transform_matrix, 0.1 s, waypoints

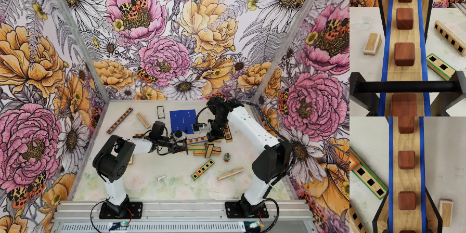R 303 -139 181, -1 18 -98, 100 0 0, 31. L 300 -10 104, -1 -94 -33, -100 0 2, 47. Camera -124 54 866, 64 -1 -77, -1 -100 1
right matrix: -0.002 1.000 -0.005 0.303 0.984 0.003 0.179 -0.139 0.179 -0.005 -0.984 0.181; gripper: 0.031
left matrix: 0.014 -1.000 -0.009 0.300 -0.329 0.003 -0.944 -0.010 0.944 0.016 -0.329 0.104; gripper: 0.047

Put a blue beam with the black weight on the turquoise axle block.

right matrix: -0.013 1.000 -0.002 0.303 0.981 0.013 0.191 -0.136 0.191 0.001 -0.982 0.178; gripper: 0.000
left matrix: 0.010 -1.000 -0.005 0.301 -0.332 0.001 -0.943 -0.018 0.943 0.011 -0.332 0.104; gripper: 0.002
